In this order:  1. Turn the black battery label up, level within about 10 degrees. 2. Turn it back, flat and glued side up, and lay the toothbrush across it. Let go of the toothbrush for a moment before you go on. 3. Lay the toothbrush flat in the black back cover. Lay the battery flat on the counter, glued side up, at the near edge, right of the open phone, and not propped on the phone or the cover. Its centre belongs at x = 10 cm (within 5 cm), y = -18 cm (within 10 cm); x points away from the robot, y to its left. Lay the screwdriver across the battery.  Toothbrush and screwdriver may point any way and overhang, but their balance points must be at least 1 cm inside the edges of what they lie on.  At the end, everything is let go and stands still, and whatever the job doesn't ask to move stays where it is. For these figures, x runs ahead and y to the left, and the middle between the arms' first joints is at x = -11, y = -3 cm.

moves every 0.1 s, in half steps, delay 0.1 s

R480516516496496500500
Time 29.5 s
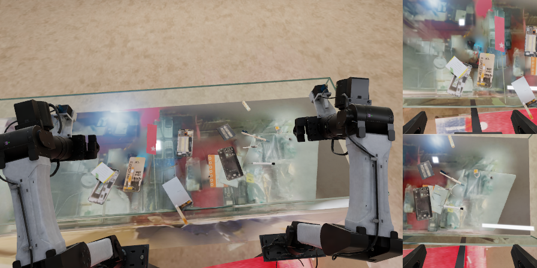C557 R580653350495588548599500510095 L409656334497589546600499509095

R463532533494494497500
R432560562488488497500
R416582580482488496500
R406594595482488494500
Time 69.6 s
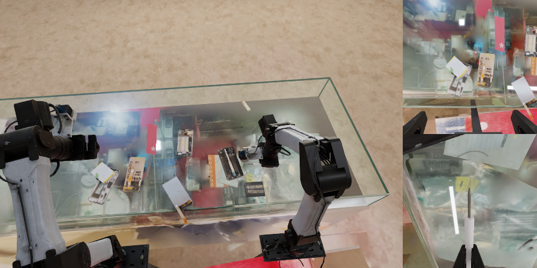C557 R561730358500600500502500600007 L409656334497589546600499509095

R500474504500500500506
R500454502500502500500
R500438496500504500500
R498434484498524500500
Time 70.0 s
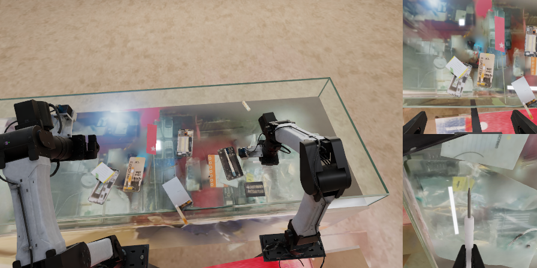C557 R561728360500600500503500600008 L409656334497589546600499509095

R495432473500542500500
R486440456500566500500
R481446444500582500500
R474460433498590500500
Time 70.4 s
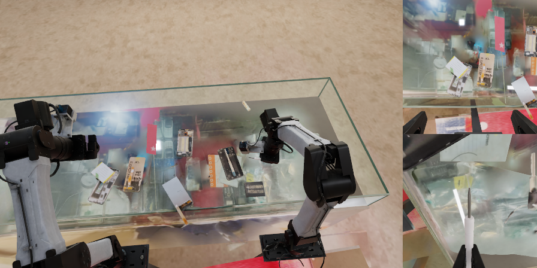C557 R560719357500600502530499596008 L409656334497589546600499509095

R475470423496596500500
R477480423496600500500
R477482423498602500500
R477486427498602500500
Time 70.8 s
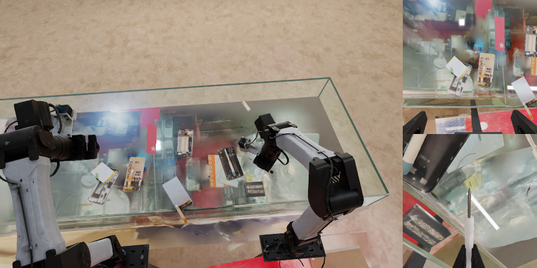C557 R555717347500600500569500573008 L409656334497589546600499509095

R477488429500604500500
R478494434500600500500
R478496436500598500500
R485498450502582500500
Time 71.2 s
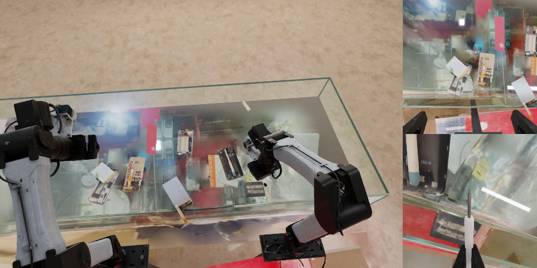C557 R552717338500600499592501539008 L409656334497589546600499509095

R490502463502566500500
R496500478502544500500
R497496490504526500500
R496492496506512503500
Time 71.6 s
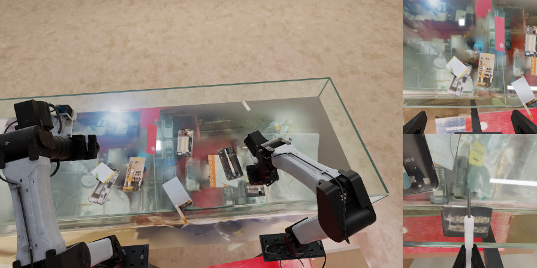C557 R551718333500600498600500508008 L409656334497589546600499509095

R496492498506504503500
R496492496
R498492496
R498492496
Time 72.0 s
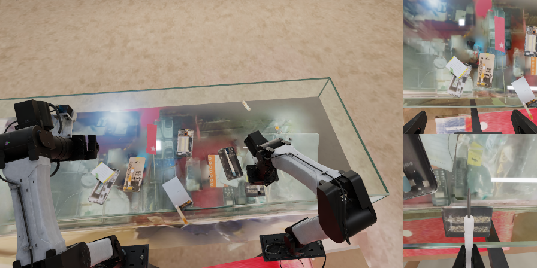C557 R550717332499600499600501504008 L409656334497589546600499509095

R500496498
hold
hold
hold
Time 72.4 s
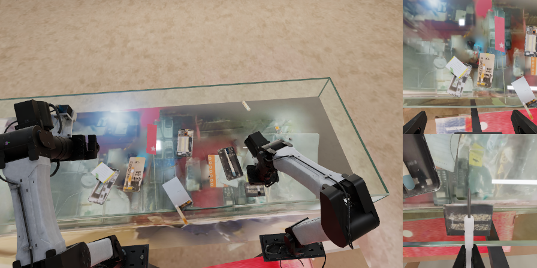C557 R550717332499600500600501504008 L409656334497589546600499509095

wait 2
R498524496
R497548490
R499562492
R496562502
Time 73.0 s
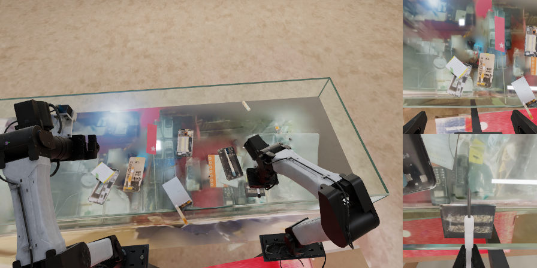C557 R550721330499600499600501506008 L409656334497589546600499509095

R493548511
R493538513
R493522511
R495514510
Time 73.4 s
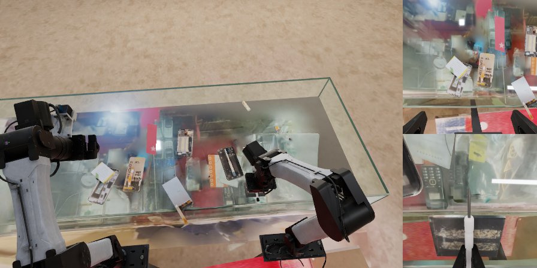C557 R550728330499600500600501506008 L409656334497589546600499509095

R497508506
R500506502
R502506500496500498514
R502506498
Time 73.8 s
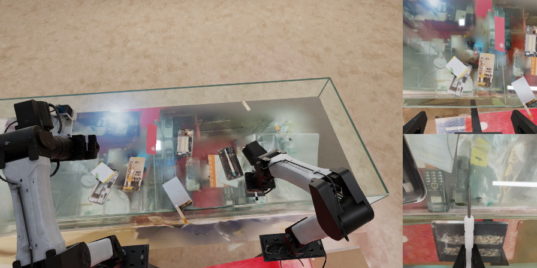C557 R550729331498600501600502506011 L409656334497589546600499509095

R500502500
R502500500498500498494
R502490500498500498509
R502482500498500498511
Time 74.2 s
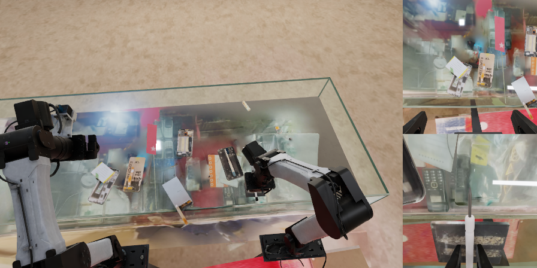C557 R550729331498600500600502506020 L409656334497589546600499509095

R502466500500500500511
R500452500
R500458502
R500468502
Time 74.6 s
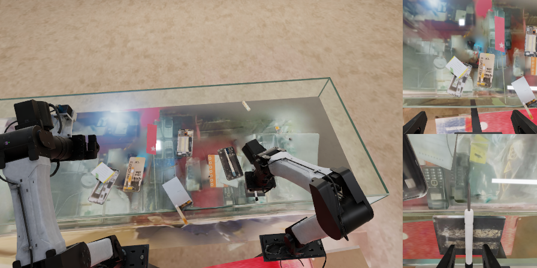C557 R550725331499600500600501506031 L409656334497589546600499509095

R502480498
R502486498
R500486502
R498486504
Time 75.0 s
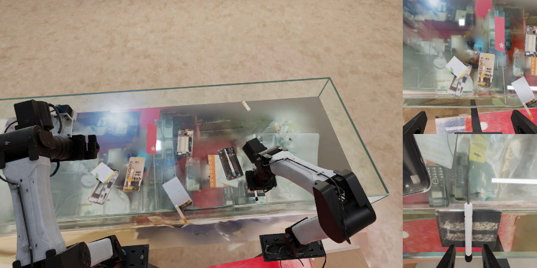C557 R550724330499600499600501506031 L409656334497589546600499509095

R497490506
R500494504
hold
hold
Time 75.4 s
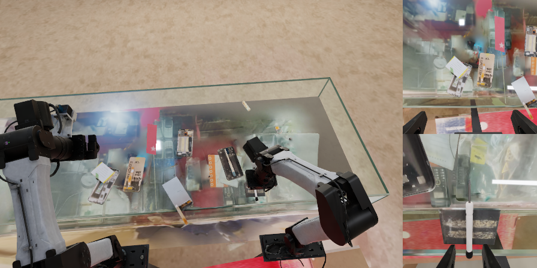C557 R550723330499600500600501506031 L409656334497589546600499509095

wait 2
R508472503502504498500
R518446506506508499500
R553410515516518498500
R588392521524530496500
R620394522527536493500
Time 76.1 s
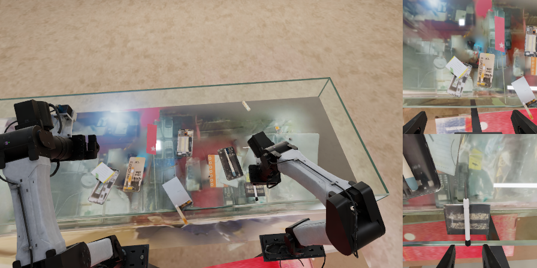C557 R555710334496599510600504496031 L409656334497589546600499509095

R631406521525534488500
R611442515517524488500
R589468511513514489500
R552492505505502492500
